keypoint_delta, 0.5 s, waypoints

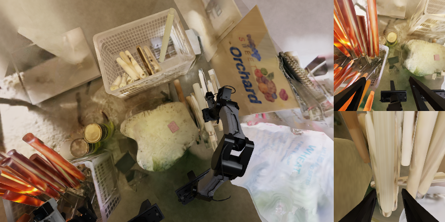R 232 974 41, -7 99 -11, 98 9 18, 56. L -300 601 -275, -24 89 40, 85 -1 52, 92. Camera 1118, 0 100 7, 100 0 0

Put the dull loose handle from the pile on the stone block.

R492534494501499487509499489 L500500500
